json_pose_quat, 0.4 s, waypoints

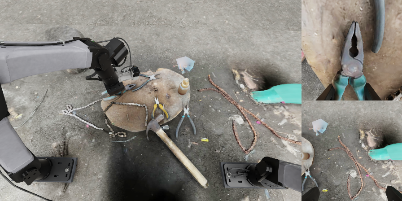R 278 -409 573, 51 1 -86, 1 -100 -1, 92. L 323 142 267, 4 -8 -100, -89 -46 0, 43. Camera 37 -12 808, 40 1 -92, 3 -100 0
{"right": {"position": [0.278, -0.409, 0.573], "rotation": [0.004, -0.965, -0.004, -0.264], "gripper": 0.092}, "left": {"position": [0.323, 0.142, 0.267], "rotation": [0.023, 0.854, -0.519, 0.036], "gripper": 0.043}}

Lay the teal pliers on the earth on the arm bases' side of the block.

{"right": {"position": [0.278, -0.400, 0.568]}, "left": {"position": [0.302, 0.137, 0.349], "rotation": [0.032, 0.838, -0.526, 0.138], "gripper": 0.000}}
